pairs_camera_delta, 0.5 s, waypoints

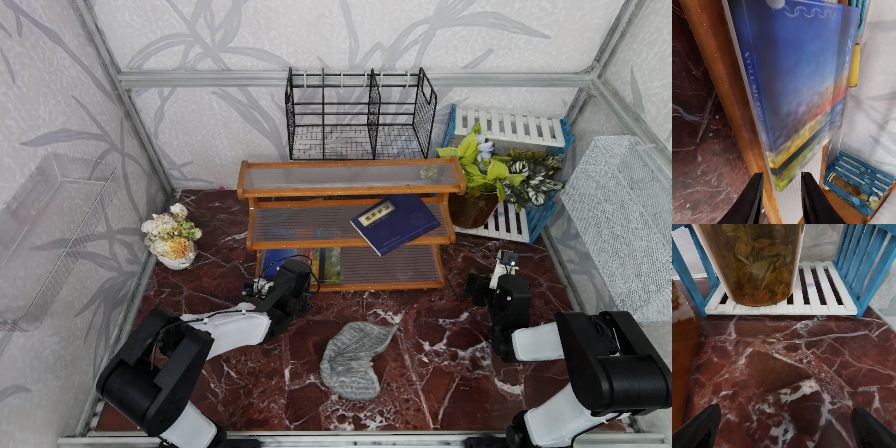R 384 130 947, 20 -43 88, 98 16 -15, 92. L -86 145 938, 13 -15 98, 8 -98 -16, 29. Camera 885, 0 -64 -77

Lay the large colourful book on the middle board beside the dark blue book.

R: position x=+0 y=+0 z=+0 | L: position x=-12 y=+3 z=+19 rotation rx=-4.5 ry=-1.5 rz=+1.1 grip=-1
